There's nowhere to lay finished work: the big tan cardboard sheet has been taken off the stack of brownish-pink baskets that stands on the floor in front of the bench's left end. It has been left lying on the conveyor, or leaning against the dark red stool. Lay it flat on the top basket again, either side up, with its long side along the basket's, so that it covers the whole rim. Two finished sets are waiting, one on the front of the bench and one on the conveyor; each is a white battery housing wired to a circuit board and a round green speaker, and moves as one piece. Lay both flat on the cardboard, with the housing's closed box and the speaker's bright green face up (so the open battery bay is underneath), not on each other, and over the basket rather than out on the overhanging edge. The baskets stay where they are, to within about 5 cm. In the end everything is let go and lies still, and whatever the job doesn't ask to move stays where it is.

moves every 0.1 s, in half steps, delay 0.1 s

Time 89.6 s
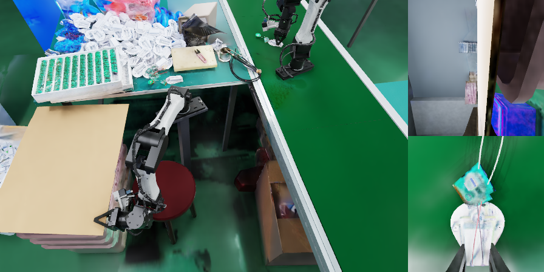C554 R606705560499600500545501589025 L405728321400507502507600505003

L497560512496496500498
R503470499 L499566513
R507440497 L498556515504496498498
R509410496 L497534512504496498498
R506412501 L497518505
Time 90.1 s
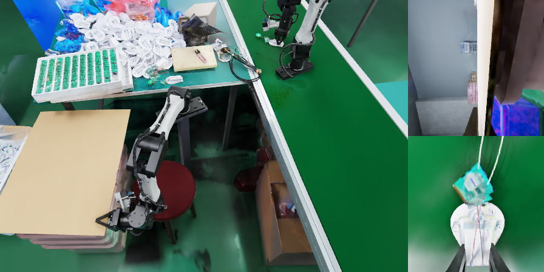C554 R607703559499600499545502589025 L405733322400506502506600502003

R510408495 L497526505501496498514
R517410480 L497534505501496498509
R522400476 L498540508501496498506
R517412480 L498538508
R510442480 L498538508497496498526
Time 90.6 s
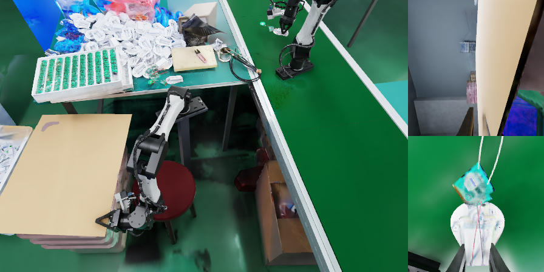C554 R609687560498600502546499589025 L405735322400506501506600504012

R503468479494498499490 L497540505494498499526
R502478485 L497534505494498499534
R500478493 L499528506494498499521
R499478497 L500522507494496499511
R501478498 L500520507494496499500
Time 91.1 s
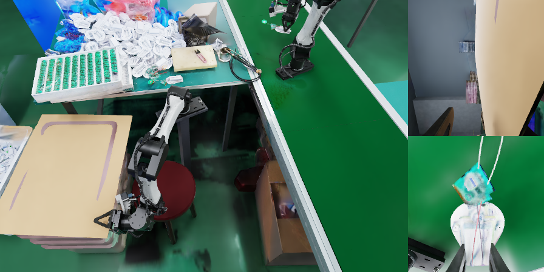C554 R610684558499600499545502589025 L405738322400506501506600504058

R500482500 L500520507495496497500
R500486500 L500522507
R500492500 L500522507
L502520508
L531514502498496499500
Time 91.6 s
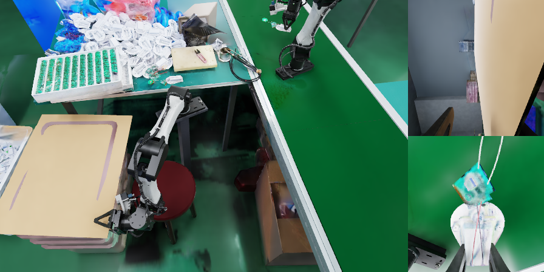C554 R610681558499600499545501589025 L405739322400506500506600502058

L560506497500494500500
L564502494
L579480489500492500500
L578456491497494501500
L559420495496496500500
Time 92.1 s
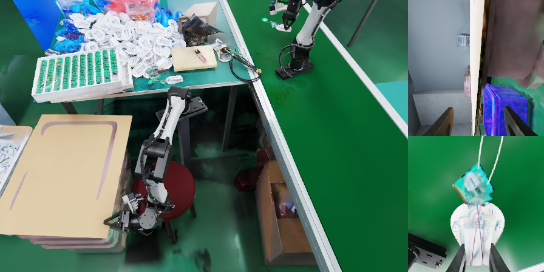C554 R610681558499600499545501589025 L414744323401509494508599506058

L539376481490498501500
L523356469486500501500
L513364470486500501500
L514394480493500500500
L515422490498498499500
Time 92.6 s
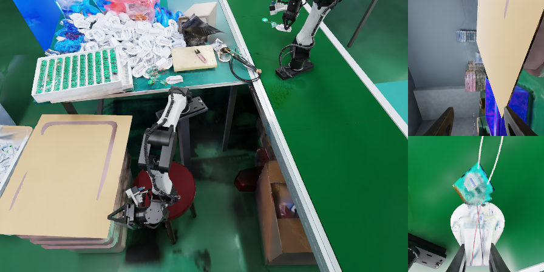C554 R610681558499600499545501589025 L420729322401510490510599504058

L515436490
L514438488
L513436482497496501500
L514436480496496500500
L514438480496494500500
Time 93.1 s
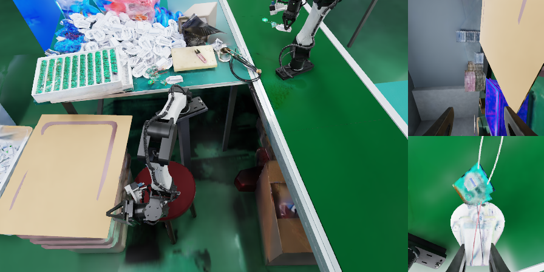C554 R610681558499600499545501589025 L420724323401511490511599505058

L514438480496496500500
L513440482496496500500
L513444482
L513450482
L512456484
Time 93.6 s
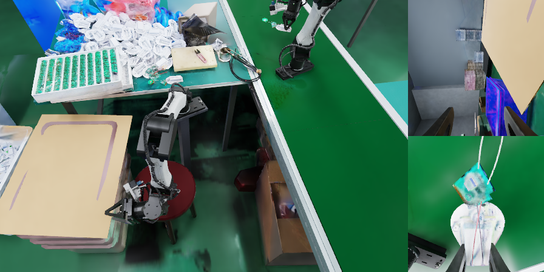C554 R610681558499600499545501589025 L420720323401512488512599505058

L514458485
L514458485
L512458484
L509460485
L505470491
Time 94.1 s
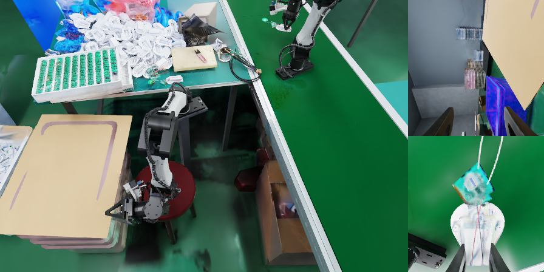C554 R610681558499600499545501589025 L421717322402512487512599505058

L500488500
L500502504
L500506504
L500504504
L500504504
